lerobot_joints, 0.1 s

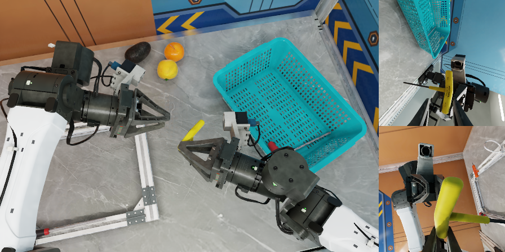R joints 36 73 40 28 -19 97, 301 -18 265, 57 82 -7, -17 3 -99, 13. L joints -19 124 126 -80 68 -20, 370 18 265, -21 -90 -37, 3 -39 92, 31. Camera 160 7 774, 34 -8 -94, -20 -98 1
{"right_j1.pos": 35.8, "right_j2.pos": 73.0, "right_j3.pos": 40.1, "right_j4.pos": 27.7, "right_j5.pos": -19.3, "right_j6.pos": 97.2, "right_grip.pos": 14, "left_j1.pos": -18.9, "left_j2.pos": 124.3, "left_j3.pos": 126.3, "left_j4.pos": -80.3, "left_j5.pos": 67.6, "left_j6.pos": -19.9, "left_grip.pos": 33}

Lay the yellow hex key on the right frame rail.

{"right_j1.pos": 36.0, "right_j2.pos": 75.0, "right_j3.pos": 35.2, "right_j4.pos": 46.5, "right_j5.pos": -20.1, "right_j6.pos": 95.7, "right_grip.pos": 0, "left_j1.pos": -20.3, "left_j2.pos": 124.5, "left_j3.pos": 125.5, "left_j4.pos": -77.7, "left_j5.pos": 72.0, "left_j6.pos": -22.3, "left_grip.pos": 34}
